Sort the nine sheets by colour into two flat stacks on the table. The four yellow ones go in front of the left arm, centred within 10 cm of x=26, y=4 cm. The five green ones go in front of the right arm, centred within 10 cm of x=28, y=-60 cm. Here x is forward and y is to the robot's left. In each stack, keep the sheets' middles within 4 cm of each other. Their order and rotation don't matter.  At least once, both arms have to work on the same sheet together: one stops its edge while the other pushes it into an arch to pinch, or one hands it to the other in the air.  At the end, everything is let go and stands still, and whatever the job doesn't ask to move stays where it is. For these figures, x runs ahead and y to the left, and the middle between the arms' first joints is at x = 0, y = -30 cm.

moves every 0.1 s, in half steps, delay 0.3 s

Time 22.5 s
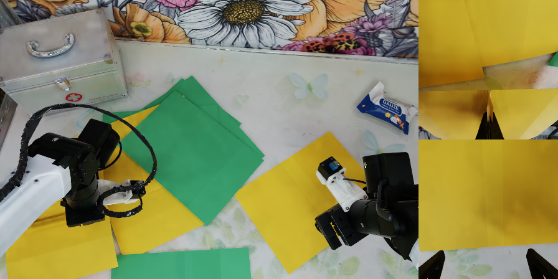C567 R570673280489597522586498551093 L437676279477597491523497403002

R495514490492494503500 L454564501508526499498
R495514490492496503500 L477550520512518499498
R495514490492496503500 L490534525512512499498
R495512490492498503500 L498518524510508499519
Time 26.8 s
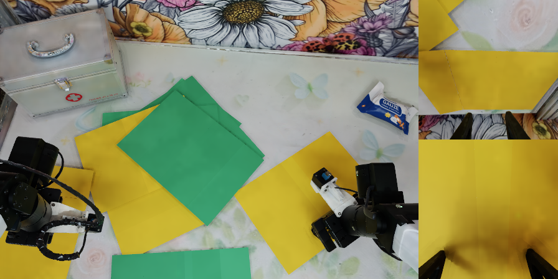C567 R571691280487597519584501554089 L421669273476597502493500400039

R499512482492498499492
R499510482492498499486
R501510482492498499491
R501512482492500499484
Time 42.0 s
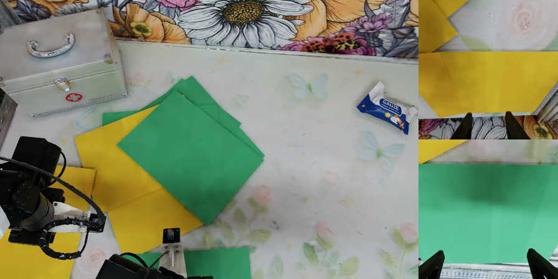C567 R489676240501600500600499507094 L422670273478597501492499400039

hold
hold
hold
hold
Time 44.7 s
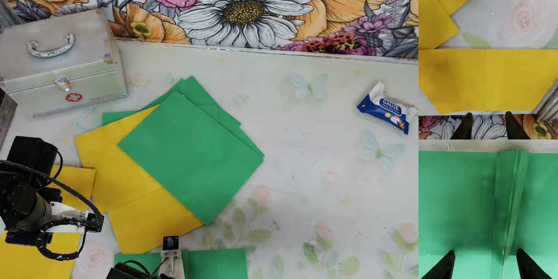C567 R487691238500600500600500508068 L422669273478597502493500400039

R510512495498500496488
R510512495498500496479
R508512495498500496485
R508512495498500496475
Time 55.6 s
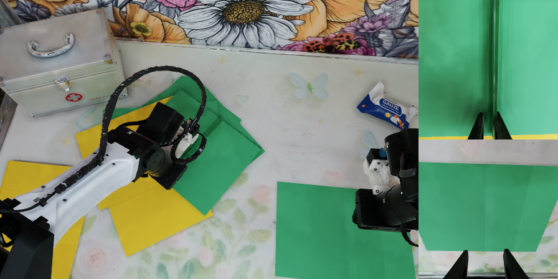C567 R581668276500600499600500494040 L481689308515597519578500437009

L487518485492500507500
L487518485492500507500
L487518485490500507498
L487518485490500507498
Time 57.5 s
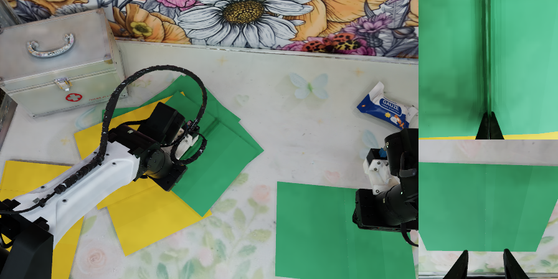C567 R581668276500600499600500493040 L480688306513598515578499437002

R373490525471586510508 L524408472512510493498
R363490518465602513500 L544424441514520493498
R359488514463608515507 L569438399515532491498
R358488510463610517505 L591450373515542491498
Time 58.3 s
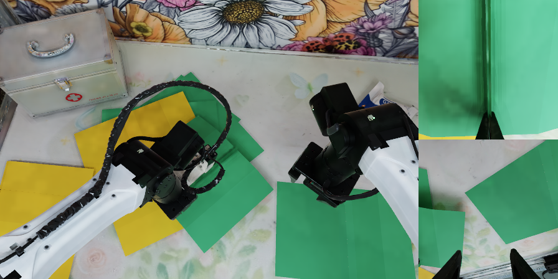C567 R548660290487599494576507435055 L488677285511599507565498424002

R466524478484522499500 L551454478517500483498
R483524485488514499500 L530452506517494483498
R493524488488508497500 L522450523517494483498
R495524488488504497500 L520448523515496483498
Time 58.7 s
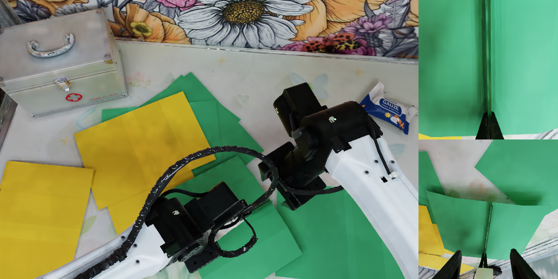C567 R534660288479597491557504418055 L500678264512599505551498414002

R497524486490502497500 L522448523515498483498
R495524486490500497500 L522448521515498485498
R497522486490500497500 L520454521513498485498
R497518490492500499500 L515466515509500489498
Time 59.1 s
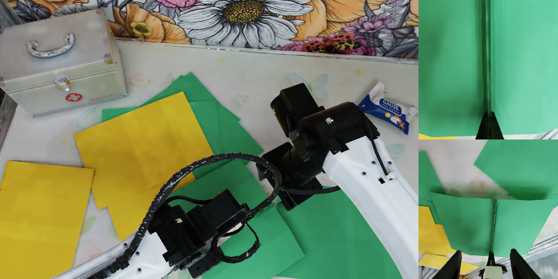C567 R533660288479597491553504416055 L500678264513599506552498415002

R499510492 L513482511506500494498
R502504494 L509492507
L504498504
hold
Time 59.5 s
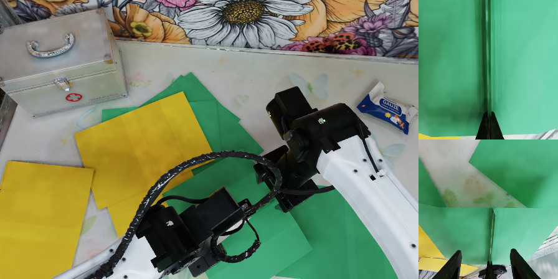C567 R533662287480597488553500415055 L502673266519598511553500415002

hold
hold
hold
hold
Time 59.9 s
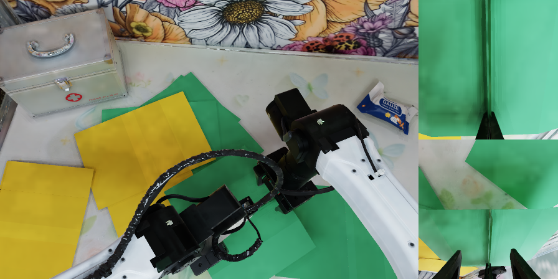C567 R533663286480597487553499415055 L503672266520597512553500415002

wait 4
R494508496
R489520493
R485534493
R482540499
R482532507506500504500
R485524513508500503500
R489512517508502503494
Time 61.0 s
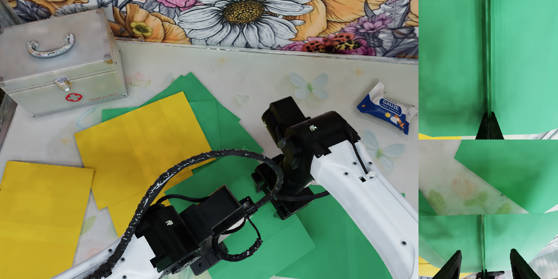C567 R532668283481597483553496416055 L503672266520597512553500415002

R493508515508502501494
R495504512506502502479
R497502508504500500482
R498502506504500500472
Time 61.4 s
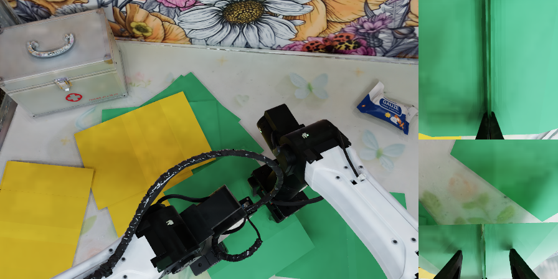C567 R531671283480597484554497416052 L503672266519597512553500415002

R498502504502500500481
R498502504502500500477
R500502502502500498486
hold
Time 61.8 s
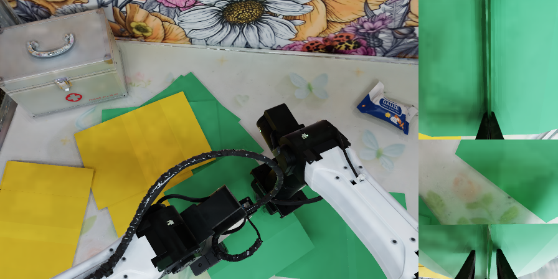C567 R530672284479597486553499415019 L503672266519597512553500415002

hold
hold
hold
L502498500500502498519
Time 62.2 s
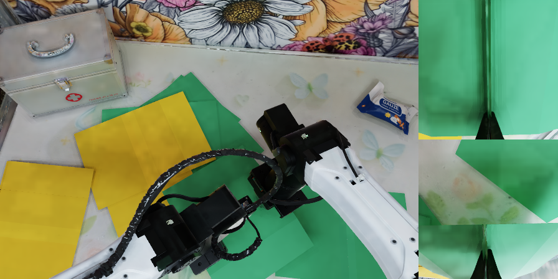C567 R530672284479597486553499415003 L502673267518597513554501416002

L502498500500502498519
L502498498500502500533
L496498496498500502520
R504498500 L483492491498500502515
R504498498 L471486484498500504505
R522498500498490502499 L454474471498500504511
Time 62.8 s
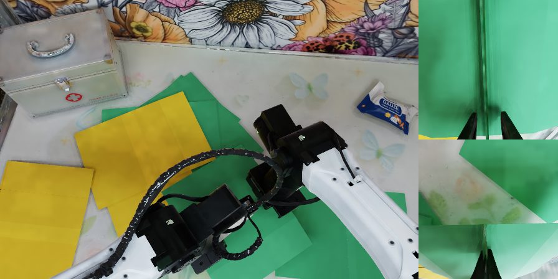C567 R529672284480597487554500416003 L504672267520597513553500415034

R538500501498478502499 L437462462498500504509
R576502503498450500499 L435466461496500504509
R613504504496428500499 L439474464496498506505
R641504504496406498499 L454494473495498508500
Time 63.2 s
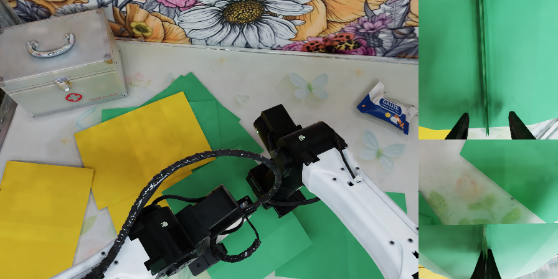C567 R530672285480597487555500416002 L502669266521597514553500415049

R651506505496390498499 L465508480495498508500
R653508505496384500499 L473512486495498508500
R651508505496384500499 L475512488495498508500
R639524502496402500499 L470510506495488508500
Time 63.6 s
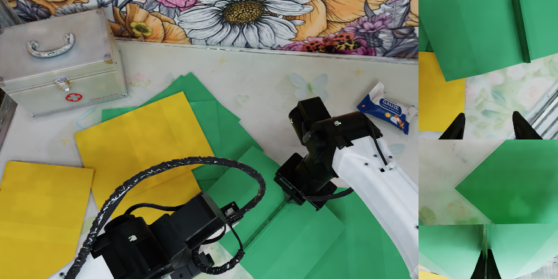C567 R547673287485597483576500435002 L497663262523596515553500415056

R627540503496422500499 L463512521495476508500
R592558501494446502499 L448518558491450511509
R564576501494464502499 L438524587489430513509
R532568502496476502499 L430528613485410513512
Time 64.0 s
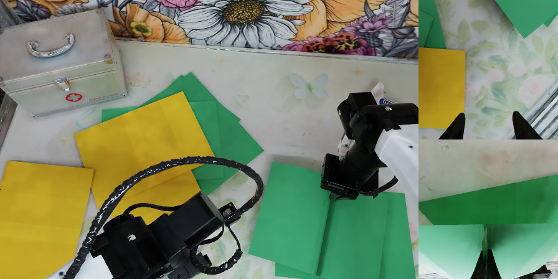C567 R571675289495598478597499474003 L495664262521597514554500416056

R512552505500484502499 L425528624485402515508
R503528508502488504520 L423526624483396513511
R501516508502492504520 L420528622481394513507
R500512502498494504533 L418530616479394510511
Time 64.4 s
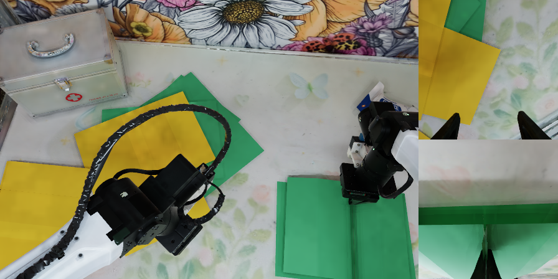C567 R582684288499597475599499489003 L486667277513598513579498439070

R500510498496496502519 L418532614477392510508
R500492496496496502511 L419532604476398508510
R500474496496496502500 L425530596476402506506
R500434496 L438528563476424506506
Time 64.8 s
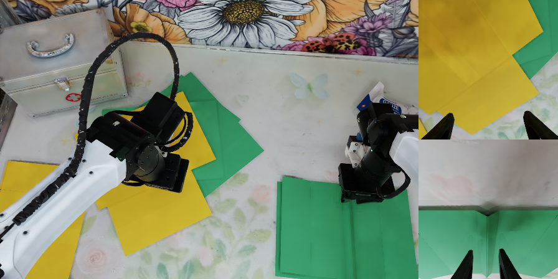C567 R582685290499597477600499491034 L476670300505599510599497487083

R500396500 L452524535478442504500
R500392498 L472520500480466505500
R499402488 L485518483482480505500
R498434478494498502500 L490516479486490505500
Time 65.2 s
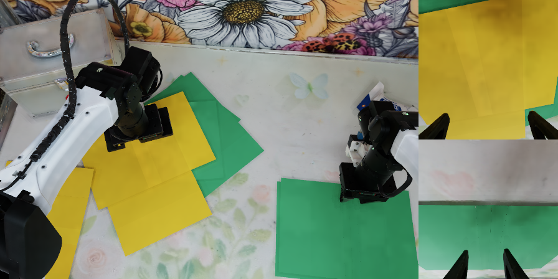C567 R582682290499597476600499492040 L466672321502600507595496531093

R498456478494498502500 L493516482488492505500
R499468484 L495518484488494505500
R499472492 L495518484490494505500
R500474496 L495516488492496505500
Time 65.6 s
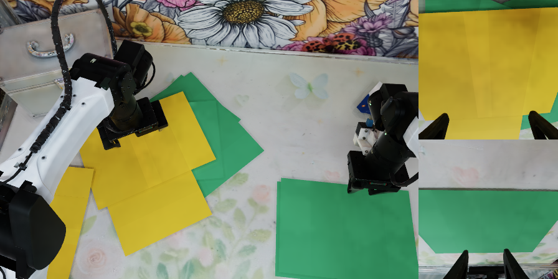C567 R582672291499597476600499492040 L464672322502600504591497540093

R500474498 L495510492494498504500
R500476498 L496508494
R498482498 L496506496
R498490500
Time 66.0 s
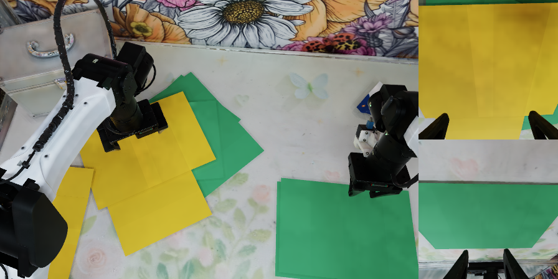C567 R582671290499597474600499492040 L463674320501600501591499543093

L498496502
L498496502
R500504500 L500496502
R498504502 L500496502
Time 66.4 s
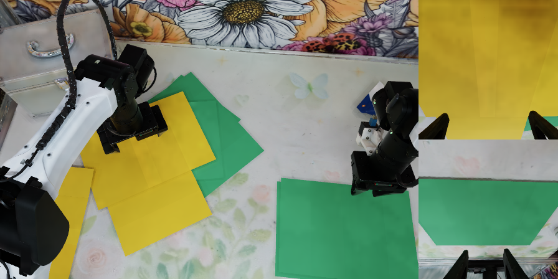C567 R582667289499597476600500493040 L463675319500600498590501543093

R498504500 L502496502
R500504500 L502496502
R500504500 L502496502
R500504500 L502496502
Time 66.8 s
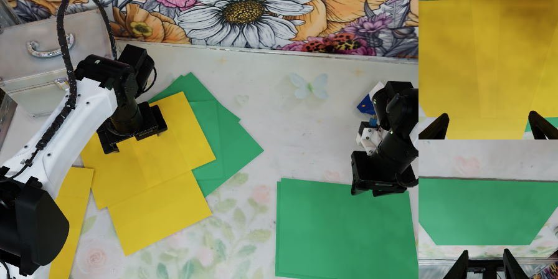C567 R582667289499597476600500494040 L463675320499600499590501543093

R498504500
R500504500
R500504500
R500504500
R498504500 L507514489
R498504500 L515528483500498498500
R500504500 L522558470
L530568470504494498500
L525556486510494495500
L519540507514494495500
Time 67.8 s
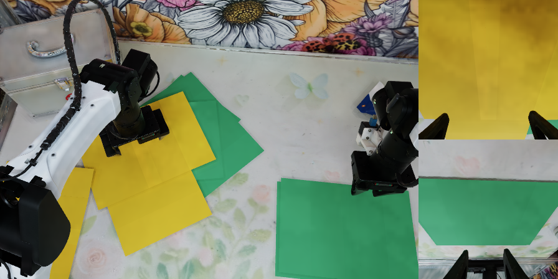C567 R582667289499597476600500494040 L464679317498600496591503542093

L509516517514494493500
L503518510508496495500
L500516502
L498516498
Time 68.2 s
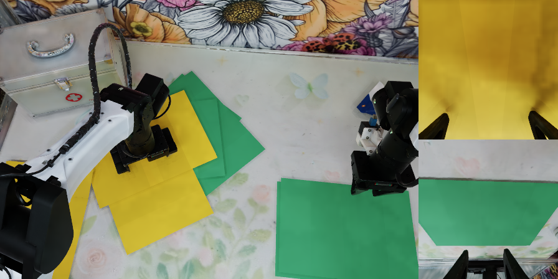C567 R582668290499597476600500493040 L467689313498600495590504543093

L496514496
L495514492
L495516492498496500492
L495516490498496500492
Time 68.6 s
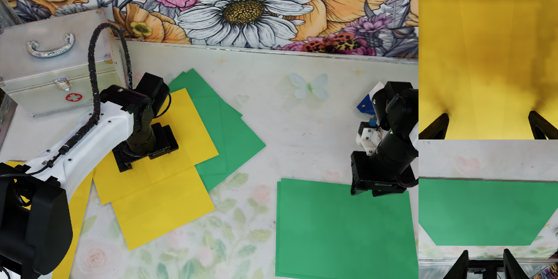C567 R582668289499597476600500493040 L467689315499600499590501543093

L493514490496496502489
L491514487494498502494
L489514487494498504489
L491514487492498505492
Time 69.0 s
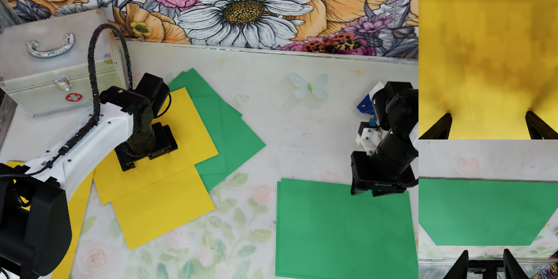C567 R582668289499597476600500493040 L468690315501600500590499543085

L491514485492498505487
L491514487492500505491
L491514487492500505484
L493514486492500503488
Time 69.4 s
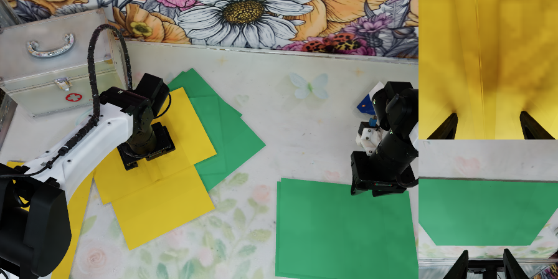C567 R582668289499597476600500493040 L468690315501600501590499544071

L493514486492500503482
L493514486492500503488
L495514486494500502479
L495514486494502502485
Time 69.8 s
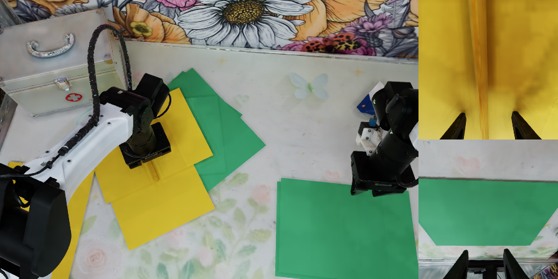C567 R582668289499597476600500493040 L468690315501600501590499544051

L495516486494502502476
L495516488494500502483
L497516490494502502477
L502516494496500500486
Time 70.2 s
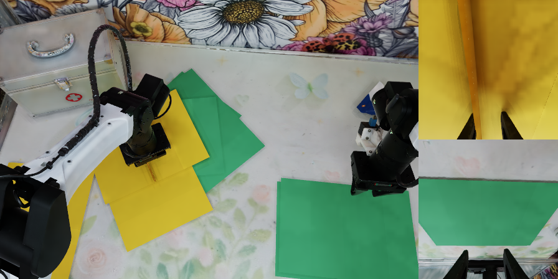C567 R582668289499597476600500493040 L468690315500600500590499544026

L506516498
L504516500
L504508502
L506498504500500496500
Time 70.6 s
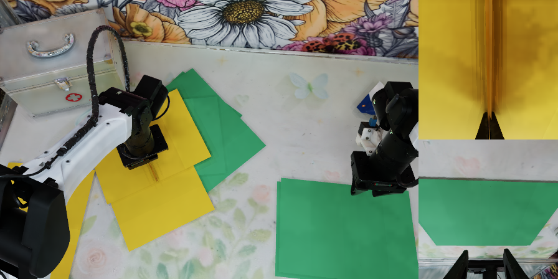C567 R582668289499597476600500493040 L466690313498600499589502545003

L506476506
L509454507502502496498
L509446507
L511442513506502494498
L522442525510502493498
L535444536513502491498
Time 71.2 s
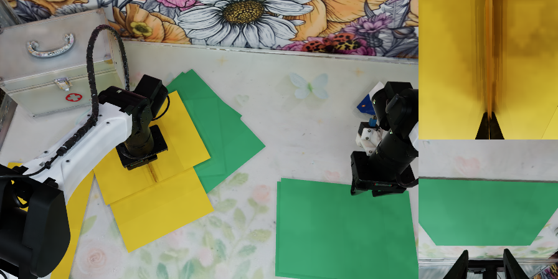C567 R582668289499597476600500493040 L466689312497600496589504545002

L556436550515500491498
L572432553513500491498
L567426545513500491498
L550422530511500491498
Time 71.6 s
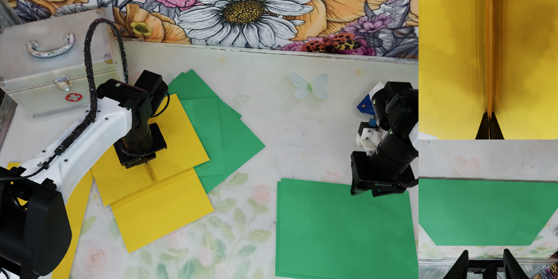C567 R582668289499597476600500493040 L466685312496600493589507545002

L525434514508500493498
L517448515508500493498
L513464513508500493498
L513470517509500491498
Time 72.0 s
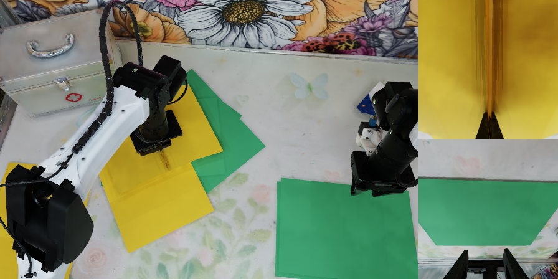C567 R582668289499597476600500493040 L475679317497600496590505544002

L516468521513500491498
L518466525515500489498
L516468525515500489498
L514470523513500491498
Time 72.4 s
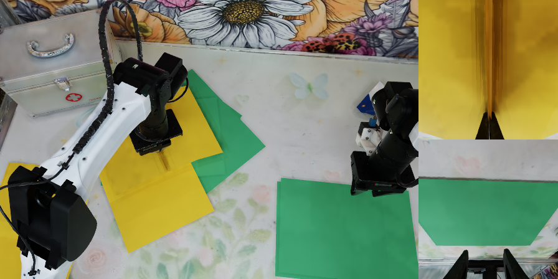C567 R582668289499597476600500493040 L474677316495600493590508544002

L513476515509500491498
L509478509508500493498
L504486504
L502488500
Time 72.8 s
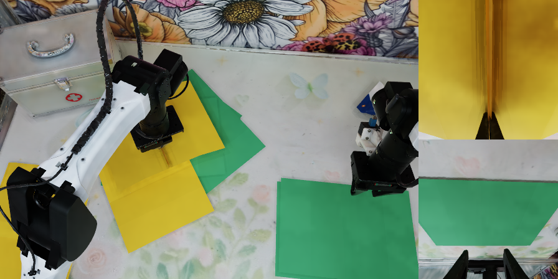C567 R582668289499597476600500493040 L476675318497600496590504544002

L500490498
L498494496
L498502494
L498508494
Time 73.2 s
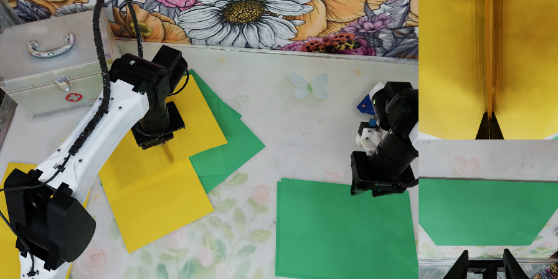C567 R582668289499597476600500493040 L477673319500600499590500544002

L498506496
hold
hold
hold
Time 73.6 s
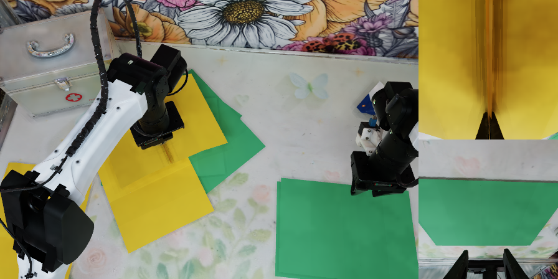C567 R582668289499597476600500493040 L476673319500600499590500544002

L483502487500490500498
L466504474500480500498
L428502447500456500498
L397492437506436500498
L370490427510418499498
L364492427514410499498
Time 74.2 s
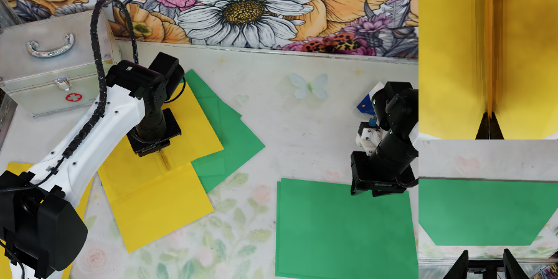C567 R582668289499597475600500493040 L473675313499600496588503548002

L364500427512408499498
L366506425510406499498
L366510423508412501498
L366512417506416502498
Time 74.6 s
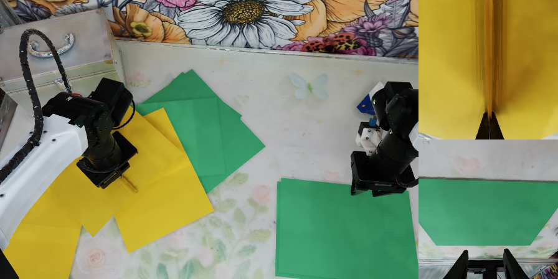C567 R582668289499597475600500493040 L452673297499600495563504578002

L378526424506438502498
L391542432504458502498
L422564453502480500498
L448576472
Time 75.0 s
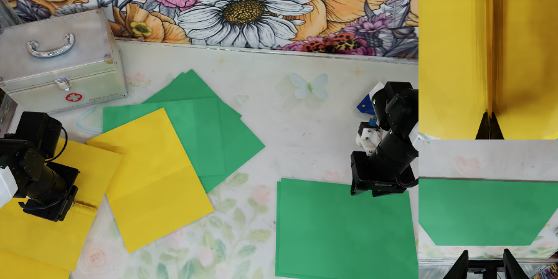C567 R582668289499597475600500493040 L429674282501600498521502598002

L474562496502506502498
L486548507504508502498
L491528513502506502519
L492520507500504500519
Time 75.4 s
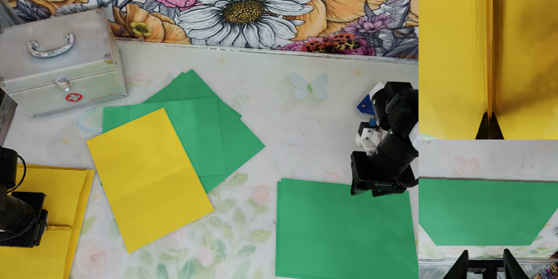C567 R582668289499597475600500493040 L416683272501600498503502600002

L494516502496504500533
L496514498494504500520
L498498494494504498517
L498482494494504500507
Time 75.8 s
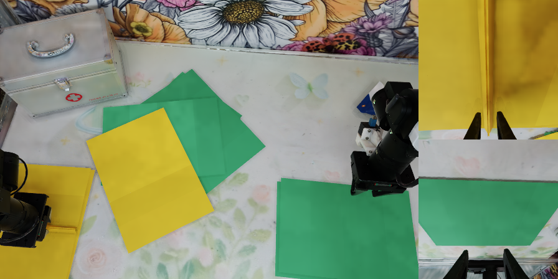C567 R582668289499597475600500493040 L415686274500600502505498600024

L506458502494516500514
L513438509496528500511
L531444520498554500511
L548460521496576500506
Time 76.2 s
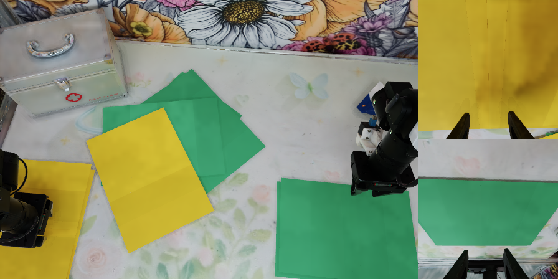C567 R582668289499597475600500493040 L415685273501600501506499600048

L560480522494594500507
L562492526494604500505
L560500532494608502507
L563502534494610502505
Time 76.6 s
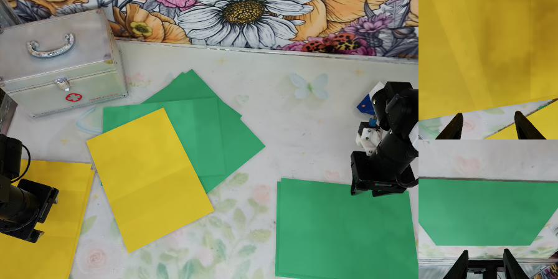C567 R582668289499597475600500493040 L420677278500600502531498595062

L561500538496612502506
L561500540496612502500
L559502538496612502507
L561502538496612502505
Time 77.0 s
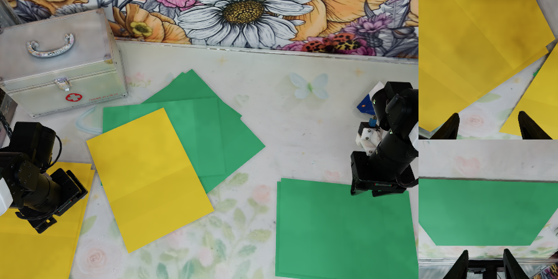C567 R582668289499597475600500493040 L430677283501600501574499567070

L559502538498614502507
L561502538498614502500
L561502538498614502506
L561504540496614502500
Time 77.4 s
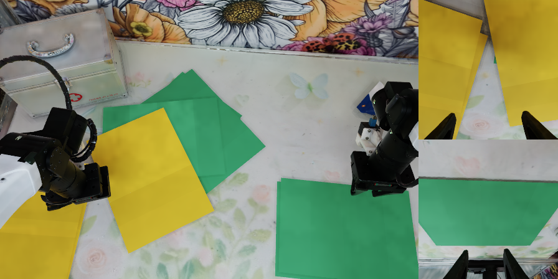C567 R582668289499597475600500493040 L440676289500600501598499519078

L561504540496614502507
L561504538496614502505
L561504534496610502506
L561506534496606502500
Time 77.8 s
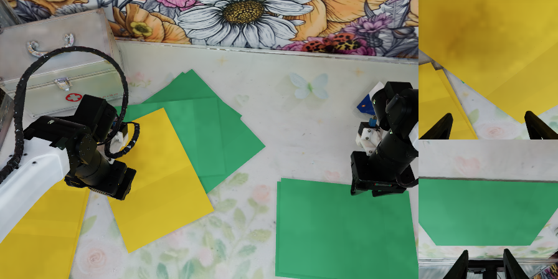C567 R582668289499597475600500493040 L450676295501600501594500465086

L550506527496584502500
L539508519496564502500
L521508509496540504500
L510508503496524502500
